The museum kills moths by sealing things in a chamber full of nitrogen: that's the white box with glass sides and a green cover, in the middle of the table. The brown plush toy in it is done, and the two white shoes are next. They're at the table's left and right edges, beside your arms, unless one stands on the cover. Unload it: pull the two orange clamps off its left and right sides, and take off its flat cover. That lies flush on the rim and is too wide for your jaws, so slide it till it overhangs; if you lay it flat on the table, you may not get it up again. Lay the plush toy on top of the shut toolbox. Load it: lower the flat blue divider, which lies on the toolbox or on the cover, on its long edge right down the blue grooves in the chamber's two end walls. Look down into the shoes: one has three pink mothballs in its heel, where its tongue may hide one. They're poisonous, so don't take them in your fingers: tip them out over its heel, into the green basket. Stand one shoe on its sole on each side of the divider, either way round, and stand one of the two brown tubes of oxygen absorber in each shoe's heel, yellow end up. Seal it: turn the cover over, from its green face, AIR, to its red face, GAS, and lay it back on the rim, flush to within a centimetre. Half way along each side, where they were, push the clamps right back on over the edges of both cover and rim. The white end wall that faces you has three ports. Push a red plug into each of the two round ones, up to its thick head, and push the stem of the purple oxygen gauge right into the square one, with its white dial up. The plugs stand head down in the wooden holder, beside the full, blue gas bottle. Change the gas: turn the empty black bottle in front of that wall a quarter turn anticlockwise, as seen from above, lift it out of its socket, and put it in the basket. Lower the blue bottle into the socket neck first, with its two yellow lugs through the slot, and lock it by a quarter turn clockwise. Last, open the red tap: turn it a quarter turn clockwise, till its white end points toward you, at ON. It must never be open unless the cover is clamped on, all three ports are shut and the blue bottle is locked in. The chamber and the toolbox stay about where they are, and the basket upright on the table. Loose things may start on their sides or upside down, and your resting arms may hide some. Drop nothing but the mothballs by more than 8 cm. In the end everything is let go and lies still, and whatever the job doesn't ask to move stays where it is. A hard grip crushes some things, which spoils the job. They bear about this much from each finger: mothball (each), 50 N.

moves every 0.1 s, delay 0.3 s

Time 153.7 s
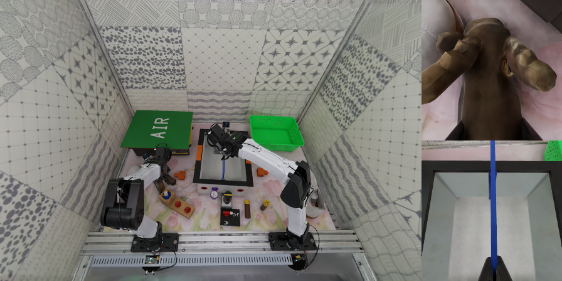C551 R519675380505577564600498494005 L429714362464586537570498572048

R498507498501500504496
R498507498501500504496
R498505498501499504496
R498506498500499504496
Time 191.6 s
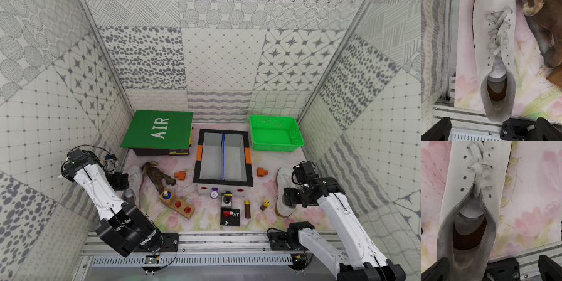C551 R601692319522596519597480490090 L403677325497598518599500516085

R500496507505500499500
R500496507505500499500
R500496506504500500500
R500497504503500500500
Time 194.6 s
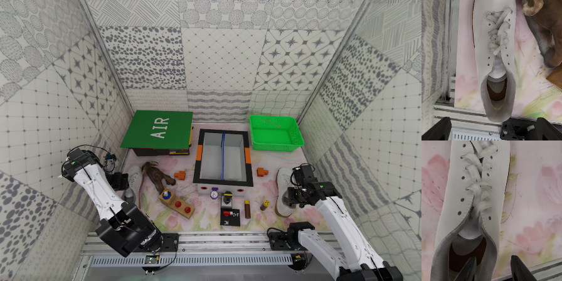C551 R603697324524593527597479488037 L403677325497598518599500516085

R500515499
R500516497497499502500
R500516496496499502500
R500514496497500502500
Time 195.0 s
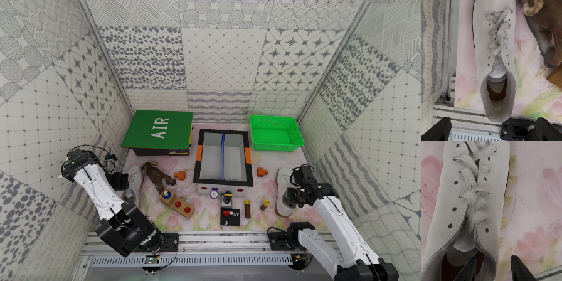C551 R604701325525593528597478487037 L403677325497598518599500516085

R499512496497499502500
R498510496497499502500
R498509497498499502500
R498509497498499502500
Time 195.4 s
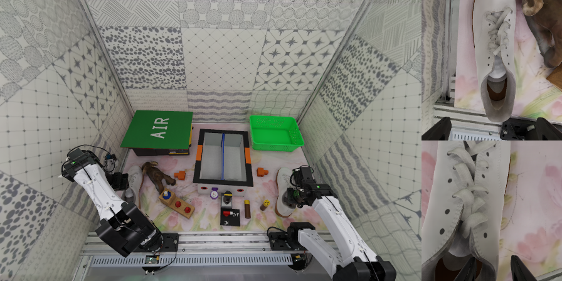C551 R605703325525593527597478487037 L403677325497598518599500516085

R498509496498499502500
R498507496498499502500
R499503498
hold
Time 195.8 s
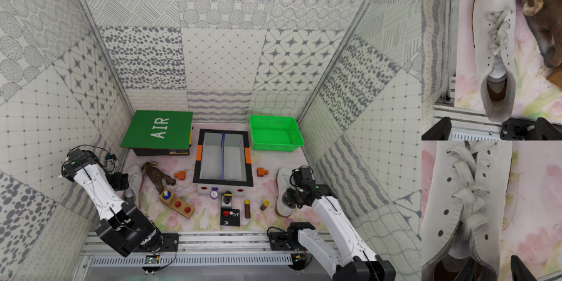C551 R605704325524593526597478488037 L403677325497598518599500516085

hold
hold
R500500500500500500463
R500500500500500500463
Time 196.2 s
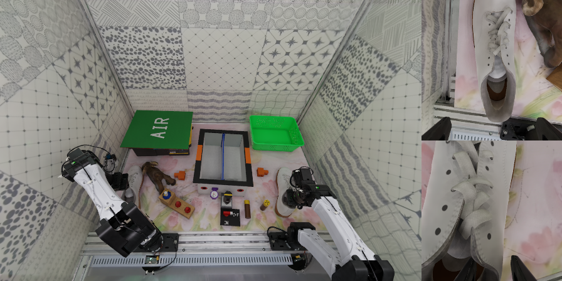C551 R604705324523594525597479489037 L403677325497598518599500516085

R500500500500500500485
R499500500500500500491
R499500500500500500492
R499500500500500501492
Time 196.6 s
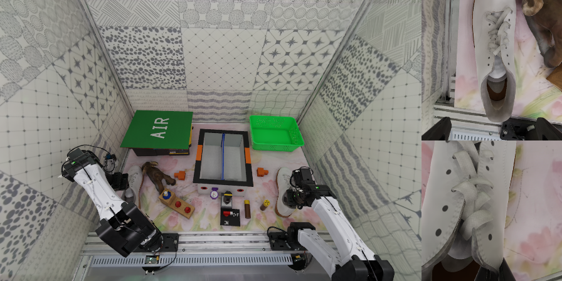C551 R605705324524594525597479489009 L403677325497598518599500516085

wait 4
R499488500 L498514497501502506460
R499475500 L495528493503505511460
R499472500 L495529493503505512470
R500463503 L489529495504506516490
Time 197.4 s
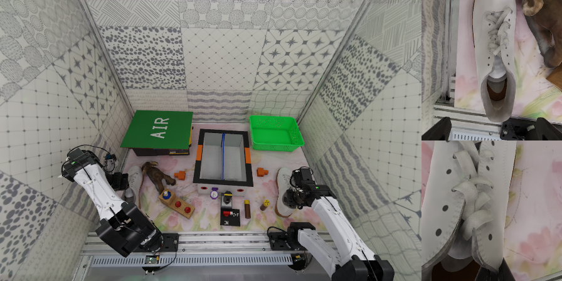C551 R605705324524594525597478489009 L403678325497598518599500516066

R502458507504501498492 L482530498506507520495
R503460510506501497492 L483527498505506517500
R498457515507501497492 L484513501504504513500
R492455516506501497492 L483499507503503510500
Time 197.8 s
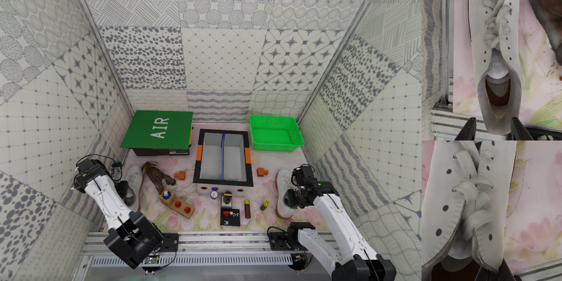C551 R603699321520596519598481491009 L404689321488597521599510511036

R488451518506500497492 L487497506502502507500
R486449521508501497492 L492499503501501504500
R486451520508503496492 L494500501500501503500
R485451519508503496492 L495500501
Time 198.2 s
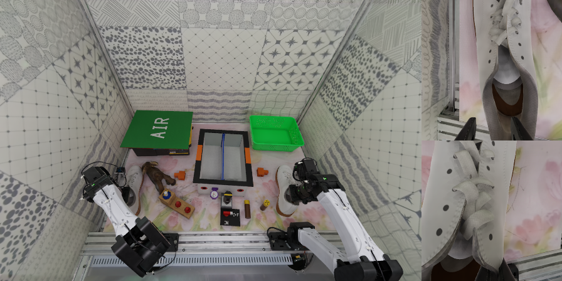C551 R599688324518596519598482495009 L402693320480595524598518508036

R482454521508503496492 L496501500
R481457522509503496492 L498501500
R479459522509503496492 L499502499
R476463524510503497492
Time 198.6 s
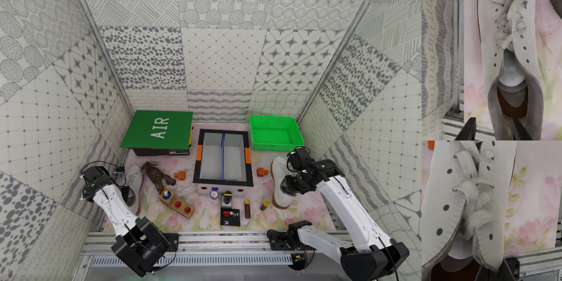C551 R592677329517596521599483498009 L401692321478595524598520507036

R474466525511502497492
R473469527511502497492
R471472528512501497492
R470475530512501498492
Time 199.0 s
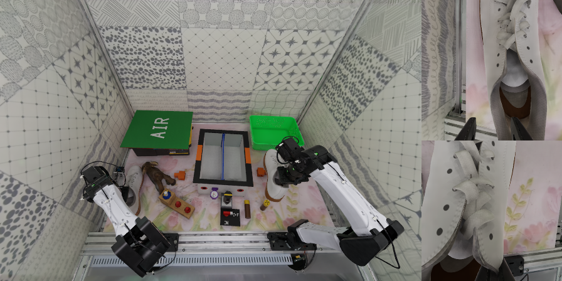C551 R581668334516596522599483501009 L400693321478594524598521507036

R469477531513501498492
R481480525512502498492
R480482526513501498492
R477483528513500498492
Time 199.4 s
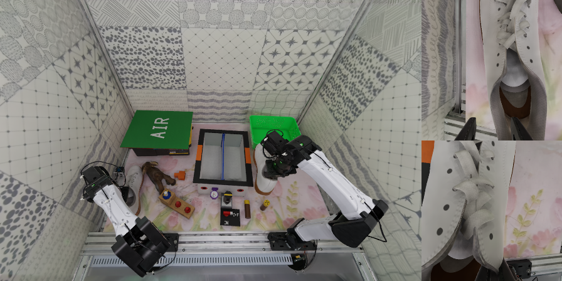C551 R569665340515596524599484505009 L400693321478594524598521507036

R468483533513499498492
R476484529513500498492
R476486529513500499492
R475486530513501499492
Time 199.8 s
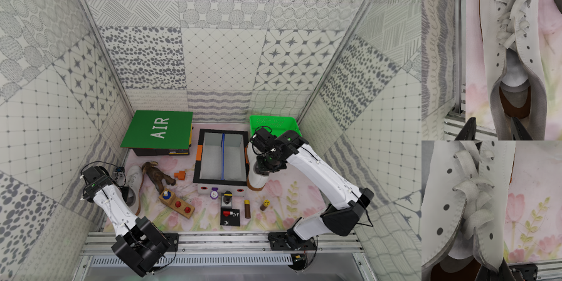C551 R560664345514596525598483507009 L400693321478594524598521507036

R470484534514500499492
R475486530513500499492
R480487527513501499492
R485486524512502499492
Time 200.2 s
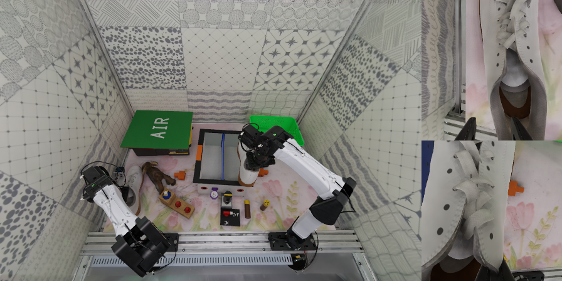C551 R551665350514595527598483509009 L400693321478594524598521507036

R485484524513502499492
R486485523512502499492
R490486520512502498492
R492485519512502498492
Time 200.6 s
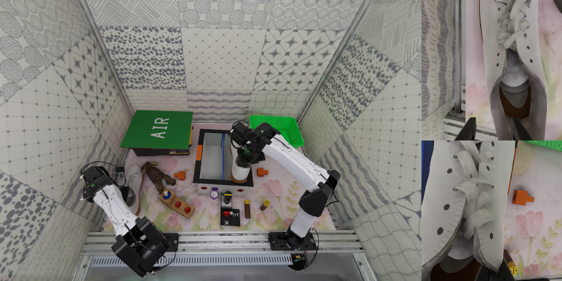C551 R544667355513595528598484511009 L400693321478595524598521507036

R494485517512502498492
R494484517512502498492
R494485517511502499492
R494485517511502499492
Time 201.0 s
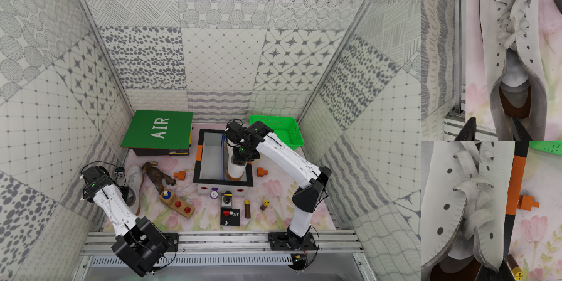C551 R540668357513595528598483511009 L400693321478595524598521507036

R496485515511502498492
R498484513511502498492
R500483512511502498492
R501483512511502499492
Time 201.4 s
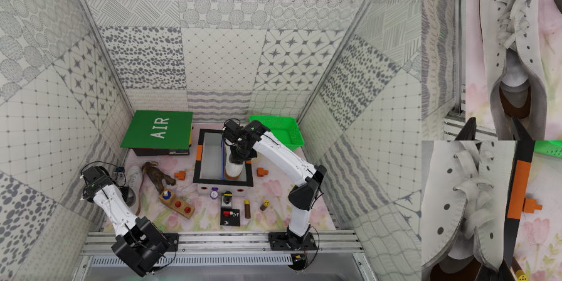C551 R538668359513595528598483511009 L400693321478595524598521507036

R501483512512502499492
R501483512512502499492
R501484512511502499492
R502486511509502499492
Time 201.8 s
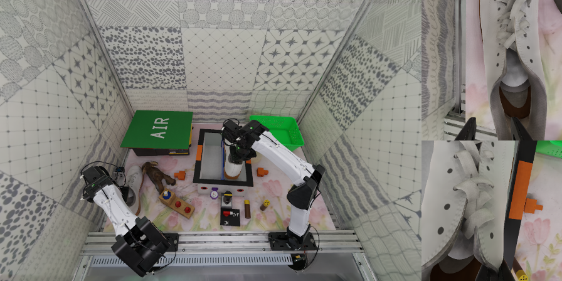C551 R538668359513595529598483511009 L400693321478595524598521507036

R503490509507502499492
R503496505504501499492
R502500502
hold
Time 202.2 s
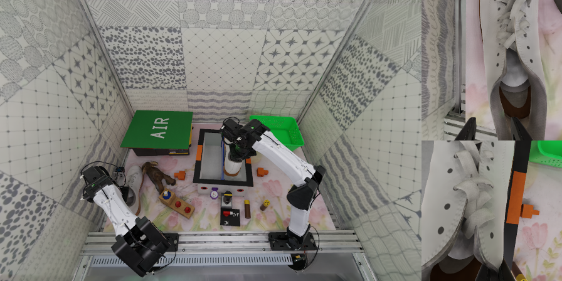C551 R538664361514592536598482508009 L400693321478595524598521507036

hold
R501501498
R501501498
R501501498
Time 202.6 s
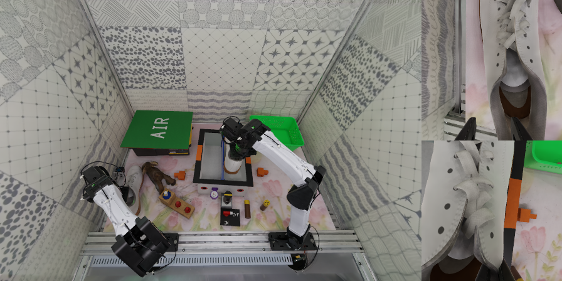C551 R538664362514591538598482507009 L400693321478595524598521507036

R501500498
hold
R501498499
R501498499
